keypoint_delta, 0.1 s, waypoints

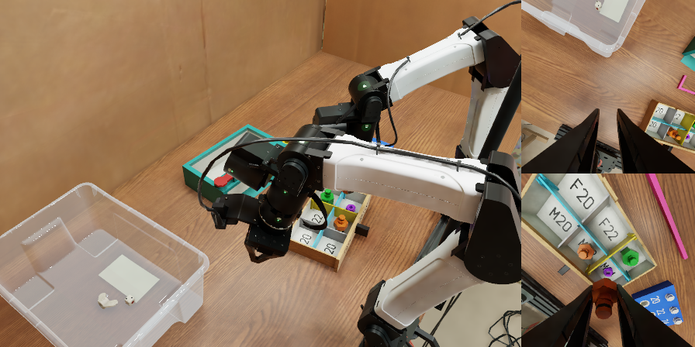R 205 673 723, -1 100 0, -39 -1 92, 30. L -5 586 458, -28 96 6, 17 -1 98, 25. Camera 779, 0 66 75, 100 0 0

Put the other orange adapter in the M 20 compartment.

R482503459487499523524500472 L500500501499500494501500503
